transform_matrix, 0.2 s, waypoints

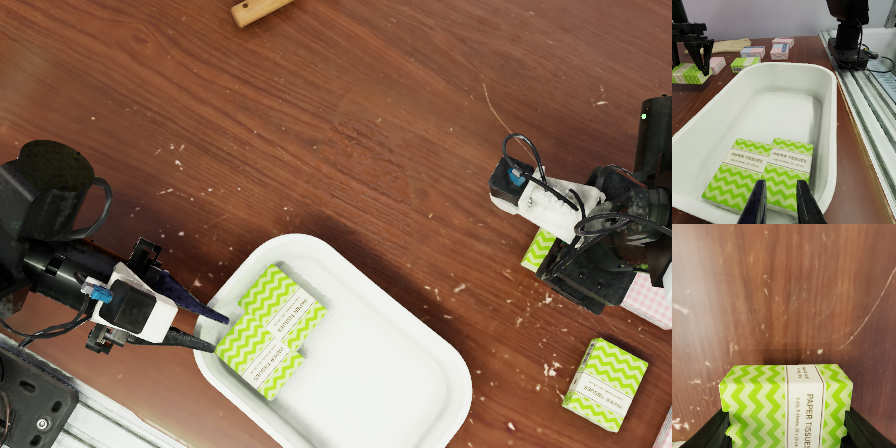R 386 -135 47, 4 17 -99, 100 -1 4, 63. L 146 118 78, 8 -95 -31, -100 -7 -6, 20. Camera 161 -7 774, 18 10 -98, 49 -87 0
right matrix: 0.006 0.999 0.040 0.386 0.986 -0.013 0.167 -0.135 0.167 0.038 -0.985 0.047; gripper: 0.063
left matrix: -0.035 -0.996 0.080 0.146 -0.309 -0.065 -0.949 0.118 0.950 -0.058 -0.305 0.078; gripper: 0.020

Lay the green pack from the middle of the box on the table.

right matrix: -0.007 1.000 0.031 0.387 0.985 0.002 0.174 -0.138 0.174 0.031 -0.984 0.034; gripper: 0.056
left matrix: 0.009 -0.995 0.099 0.145 -0.359 -0.096 -0.929 0.123 0.933 -0.028 -0.358 0.065
